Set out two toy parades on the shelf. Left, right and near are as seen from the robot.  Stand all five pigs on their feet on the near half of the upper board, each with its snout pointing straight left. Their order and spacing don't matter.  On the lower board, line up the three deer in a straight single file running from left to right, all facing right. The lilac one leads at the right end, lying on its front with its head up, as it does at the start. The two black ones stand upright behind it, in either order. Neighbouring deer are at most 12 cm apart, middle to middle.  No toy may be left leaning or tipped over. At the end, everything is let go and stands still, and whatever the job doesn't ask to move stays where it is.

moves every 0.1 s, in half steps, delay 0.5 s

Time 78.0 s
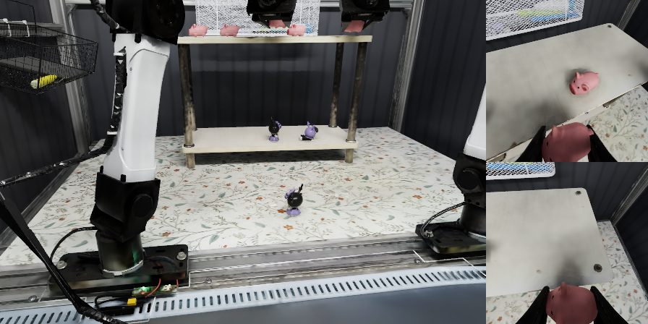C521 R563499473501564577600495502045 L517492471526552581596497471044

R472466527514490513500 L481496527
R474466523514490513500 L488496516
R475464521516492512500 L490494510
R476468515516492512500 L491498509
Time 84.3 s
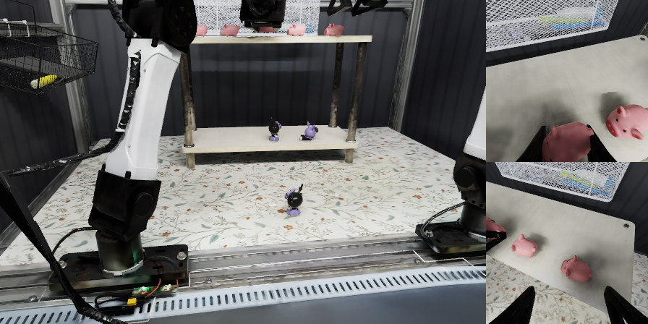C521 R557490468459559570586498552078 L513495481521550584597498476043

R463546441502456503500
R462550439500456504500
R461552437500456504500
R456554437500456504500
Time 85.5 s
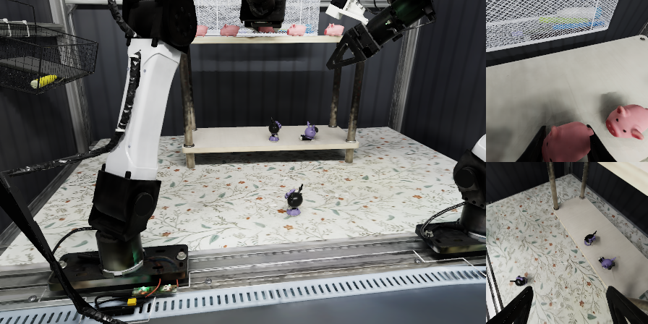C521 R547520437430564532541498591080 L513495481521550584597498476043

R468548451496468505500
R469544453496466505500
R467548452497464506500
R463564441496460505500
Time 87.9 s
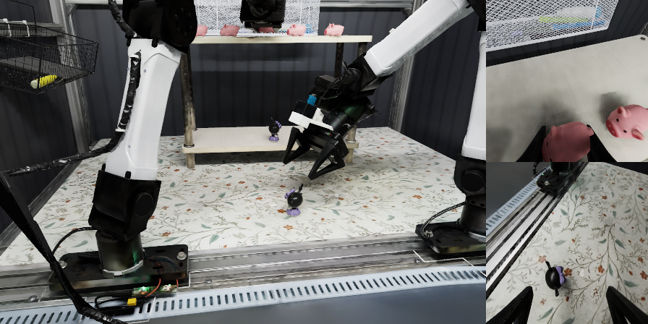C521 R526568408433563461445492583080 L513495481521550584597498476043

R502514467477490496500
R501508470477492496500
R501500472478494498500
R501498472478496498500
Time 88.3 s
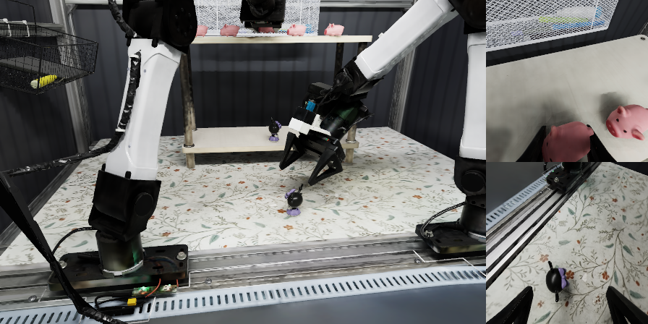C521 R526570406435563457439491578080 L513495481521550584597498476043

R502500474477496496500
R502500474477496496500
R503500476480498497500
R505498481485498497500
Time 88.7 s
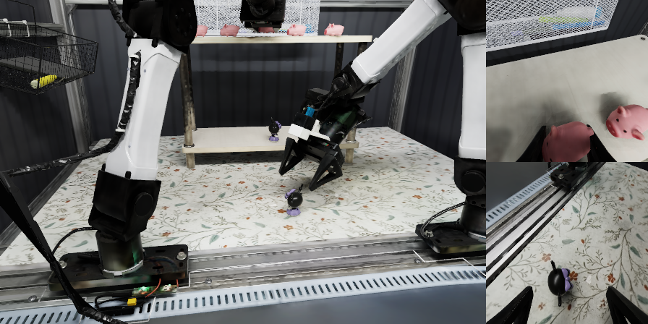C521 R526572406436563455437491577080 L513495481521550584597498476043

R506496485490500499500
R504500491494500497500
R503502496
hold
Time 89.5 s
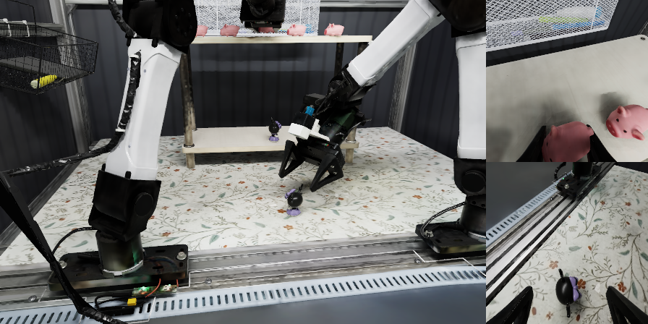C521 R526572402437558448436499576080 L513495481521550584597498476042

R490544494 L494516497500492500500
R489562492 L494518497501492502500
R491570491 L493510495500494500500
R492554498504502500495 L493502488498496501514
R493538504505502502495 L494502485497498502512
R495520507506502503490 L494500485497498502519
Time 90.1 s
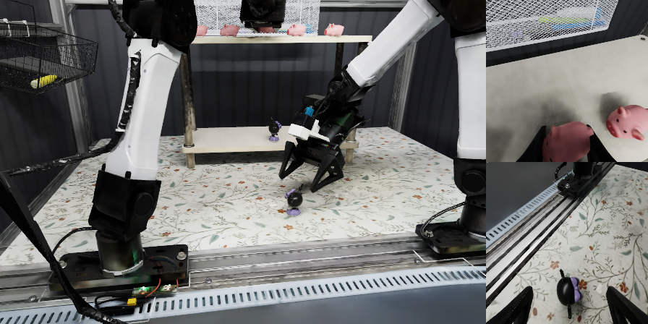C521 R525575401438558447435500576080 L512497482520550584598498478042

R498514505505502502490 L494498485497498502512
R503510501504500500490 L494492485498498501507
R504508500502500499490 L493486483
R506508499501500497490 L493476479
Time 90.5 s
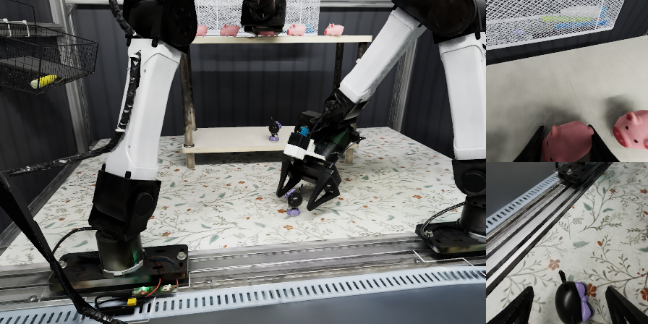C521 R524582400439558447435501576076 L512497482519549585598498479054

R506508499501502497490 L494468473500500500500
R506506499501502497490 L496456456504502500500
R504506500501500497490 L499452441508502498500
R502502503502500499490 L496448415506504499510
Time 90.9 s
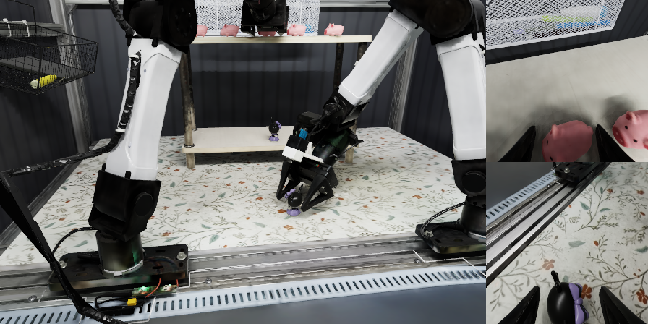C521 R523583401438558448435499576061 L512497482518549585598499480066

R500500504502500499490 L491442402503504498510
R500500504502500499490 L488446408501504497505
R500500504502500499490 L479464409496502500510
R499498503502500499490 L474486407490500503510
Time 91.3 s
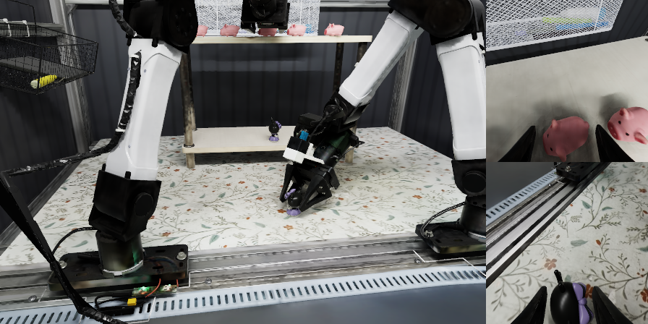C521 R524583400438558447435500576046 L513496479519549585598499479066

R499500503502500499495 L477502426490498506505
R498496505502508499495 L482504451493498504509
R498492505502514499495 L483504473495496503509
R495486512503524498505 L484508484495498503505
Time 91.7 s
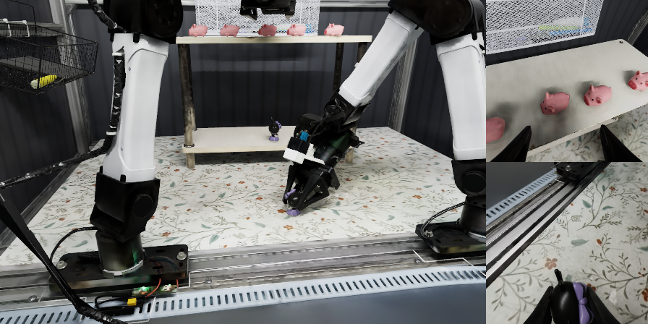C521 R524584400438558448435500576035 L514486466523546586597498475079

R492480518504530500500 L488506486
R483472535504540500500 L489502488
R474466549504546503500 L489502488
R464460568505552504500 L489500488
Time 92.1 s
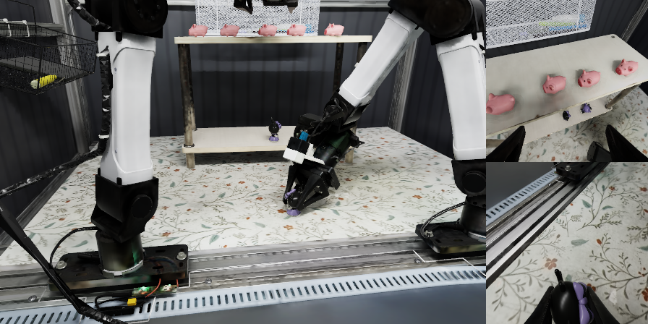C521 R524584400437558448437501577035 L512485458523549584597498475093

R459458580506556506500 L490500487
R456458590506556506500 L492496490
R455458596506558506500 L495496496
R464462575507544508500
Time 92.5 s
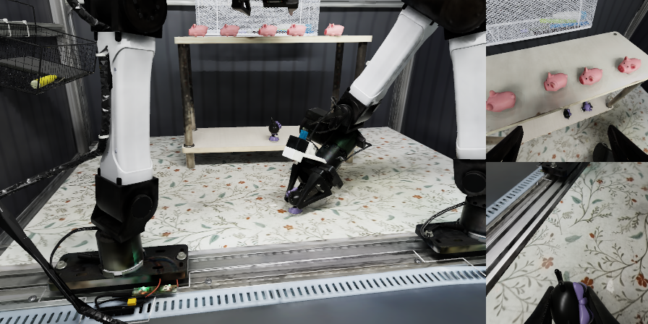C521 R523582404432562461453503588035 L512486457522550584597499475093

R460454584508544510500
R456448593509544511500
R457448583511538512500
R455448591511540512500
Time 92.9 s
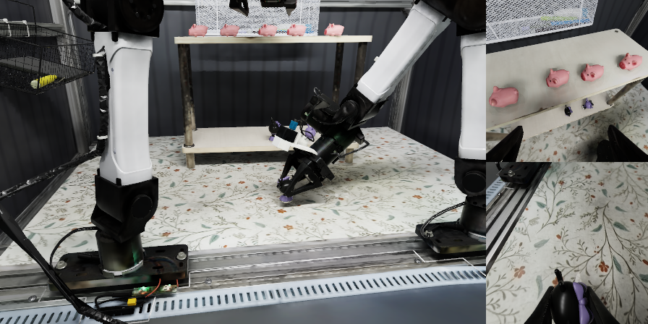C521 R519580412427564477473503596035 L511486456522550584597498476093

R457454595509544511500
R461458583509538511500
R457454588509542511500
R457452592509546511500
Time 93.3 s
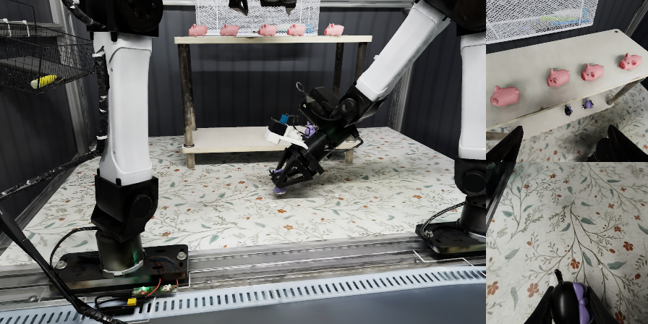C521 R516578422425565493493503600035 L511486456522550584597499476093

R460454581511538512500
R461448586511540512500
R457446588511544512500
R452440595511552512500
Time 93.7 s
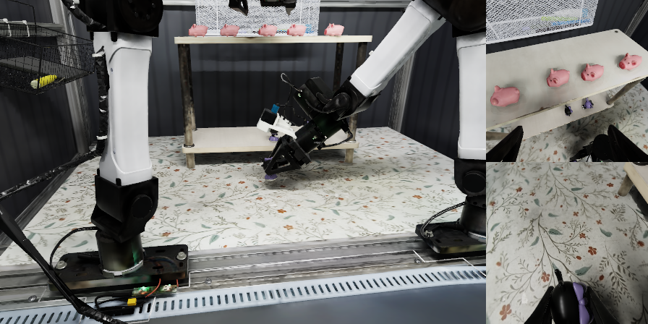C521 R512576433426567509514503599035 L511486456522550584597499476093

R454440594511556512500
R462442588510558513500
R468444586509560511500
R472444582509560511500
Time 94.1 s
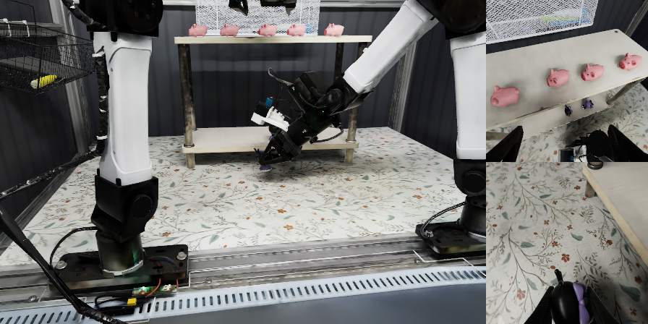C521 R508573444430567525534501594035 L511486456522550584597499476093

R475442578509562511500
R477444570510562513500
R480446563510562513500
R485448559510562513500
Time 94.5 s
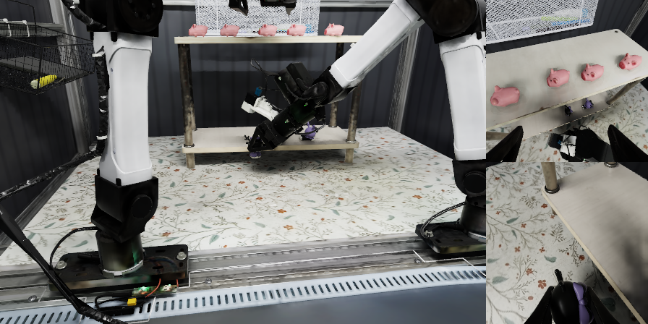C521 R504569454438567541554499584035 L511486456522550584597499476093

R489450554511562512500
R491450550511564512500
R495452544511564512500
R497456540511564512500
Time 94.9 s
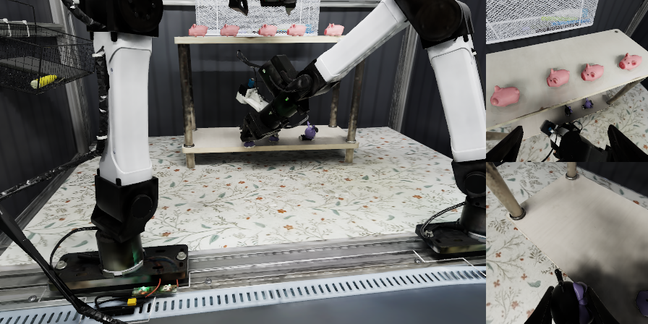C521 R500566462451566557575498566035 L511486456522550584597499476093

R502460536513564511500
R505466529512564509500
R507472526512564509500
R510478522514562508500
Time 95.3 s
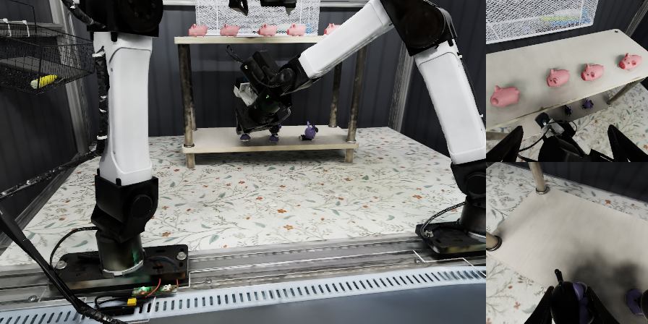C521 R498563468469565569590497544035 L511486456522551583597499476093

R514484517513562507500
R516496516512550505500
R517502514512538505500
R517506511511526503500
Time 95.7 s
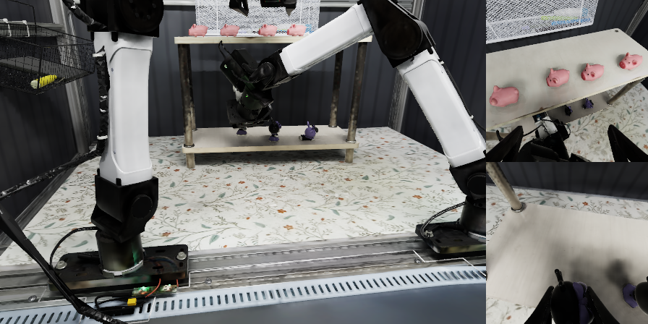C521 R496561472488564576598497518035 L511486456522551583597499476093

R510496513512520505500
R501488513516514507500
R496484514516510509500
R496486514516508507500
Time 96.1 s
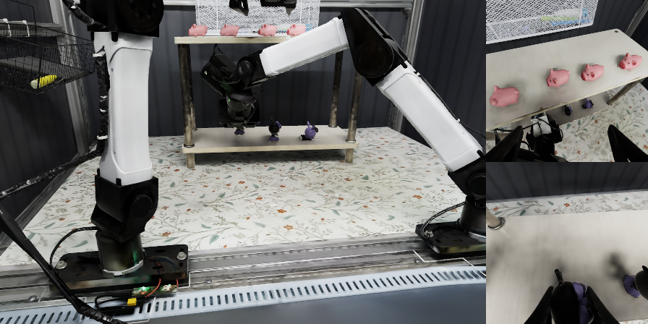C521 R496563474506563577600496495035 L511486456522551584597499476093

R495488512514506508500
R497494511513506507500
R497498511513506507500
R495494512513506507500
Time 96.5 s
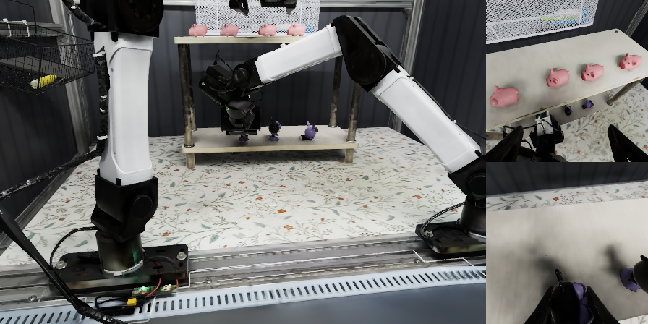C521 R498566474511563577599495490035 L511486456522551584597499476093

R495492512513506507500
R497490511513506507500
R497490511512506505500
R497490511512506505500
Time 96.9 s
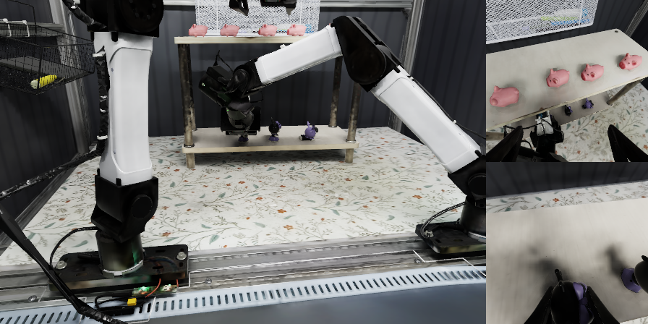C521 R498567474511563577599496490035 L511486456522551584597499476093

R497488511512506505500
R498490508510506506500
R498492505507504505500
R498496501
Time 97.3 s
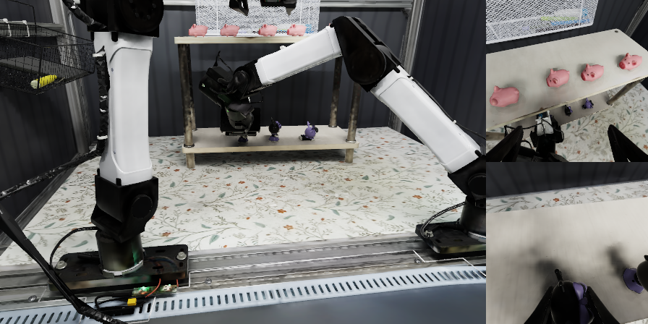C521 R498567474510563577599496490035 L511486456522551584597499476093

hold
R497496499
hold
hold
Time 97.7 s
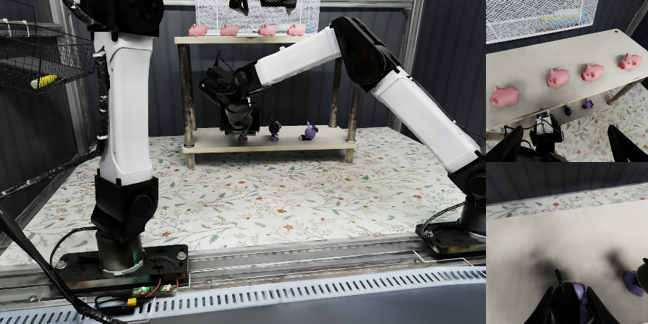C521 R498566476511560580599499487035 L511486456522551584597499476093

hold
R498506497
R498514497
R499512498
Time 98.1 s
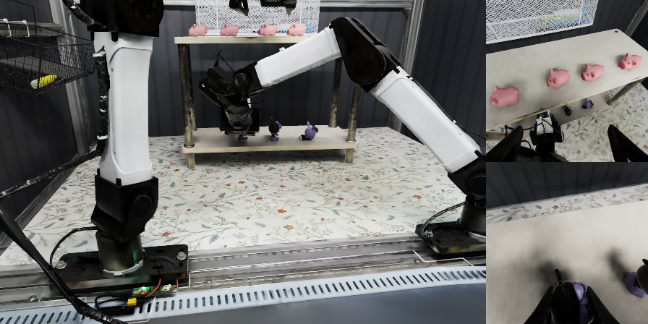C521 R498566476511559580599500487035 L511486456522551584597499476093

R499510498
R500506500499500498514
R500506500499500498512
R500504500499500498525
R500502500499500498518
R499492498499500498510
R499482498
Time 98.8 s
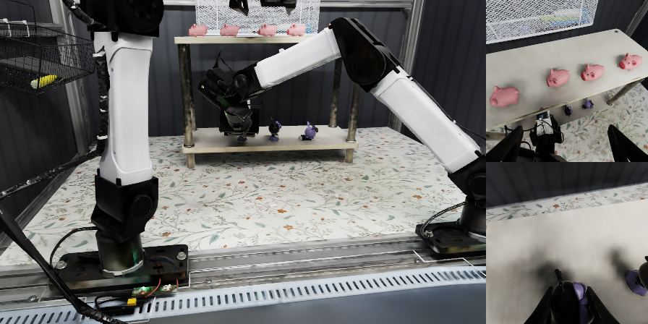C521 R497567476511559580599500487038 L511486456522551584597499476093

R500468491504500500500
R499458487509500500500
R502444462518500499500
R506432440525500500500
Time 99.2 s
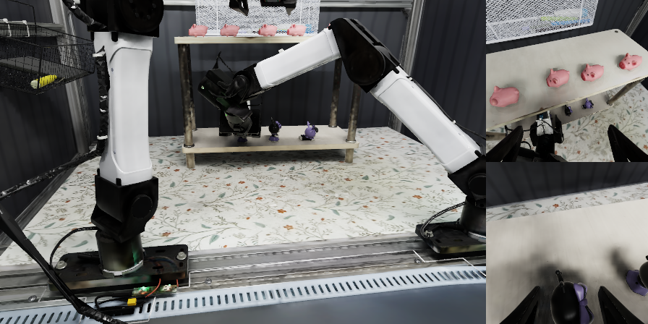C521 R498568475511559580599499487064 L511486456522550584597499476093

R505422422520500503510
R499410423515502510510
R500412434508504514506
R514432451503506510500
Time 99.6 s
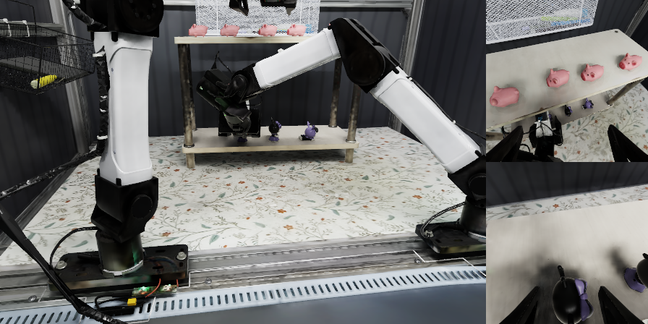C521 R498568471513556582599495488064 L511486456522550584597499476093

R522452461496506505510
R522464465490506503510
R517464465490504503506
R510458469490502508500
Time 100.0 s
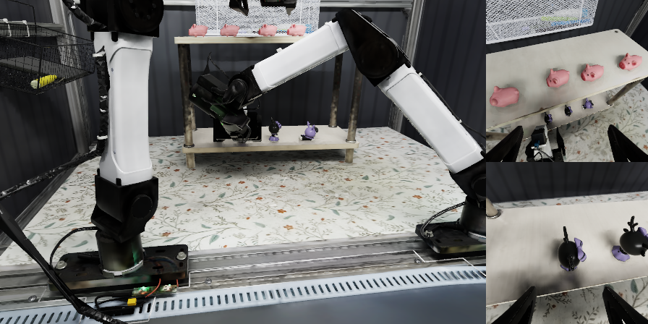C521 R495562460510552585599497490073 L511486456522550584597499476093

R505456472491502509500
R503456476490500510500
R502454478490500510500
R501456490491500509510
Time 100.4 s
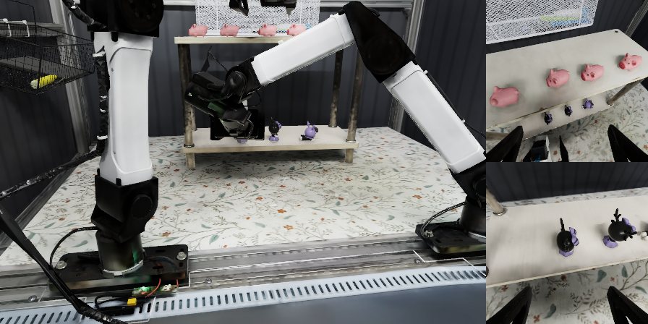C521 R497562454513554583599495487083 L511486456522550584597499476093

R503456501493500508510
R503458505496498509506
R505462504495498507500
R503464501495498507500
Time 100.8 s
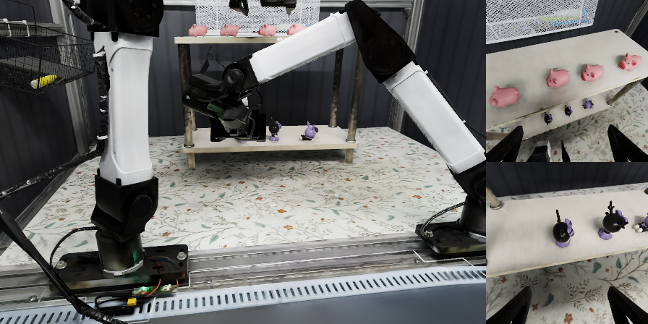C521 R497562450514556582599495487083 L511486456522550584597499476093

R504464500495498507500
R504464500497498506500
R504462500497498506500
R504466500497498506500
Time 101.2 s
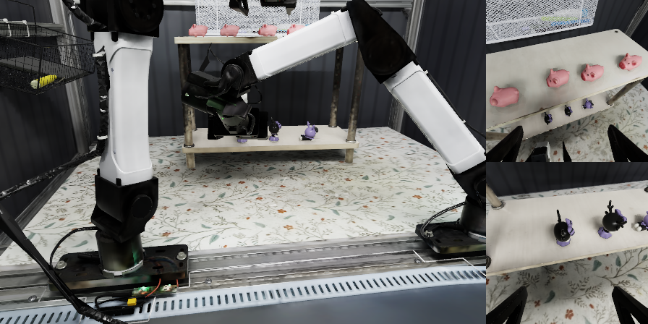C521 R497561450514557581599496486093 L511486456522550584597499476093

R505476502
R504492503
R503504501
R500510500
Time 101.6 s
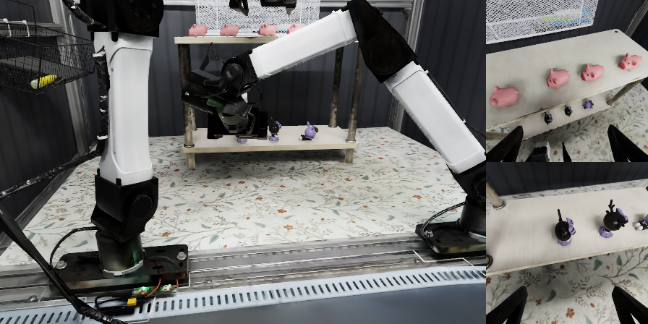C521 R496559450512558581599497487093 L511486456522550584597499476093

R499508498
R498506501
R498506501
R498506501
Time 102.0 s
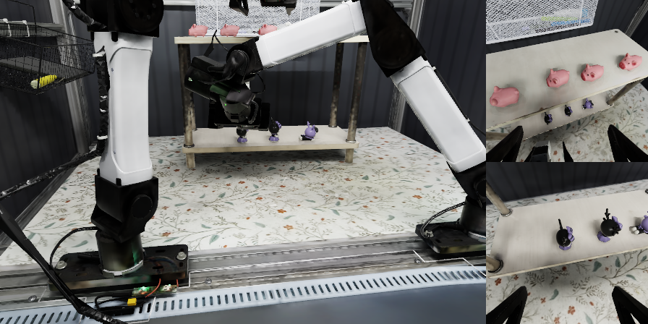C521 R497555450510559580599500488093 L511486456522550584597499476093

R498506501
R498506501
R498506501
R498506501
R498506501
R498506501
R498506501
R498504501
R498504501
R498504501
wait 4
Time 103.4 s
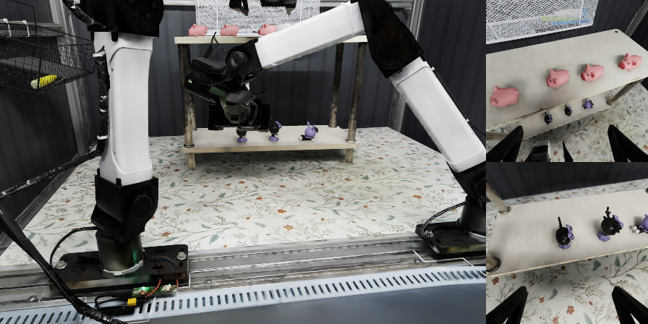C521 R497556450511559580599499488093 L511486456522550584597499476093

done
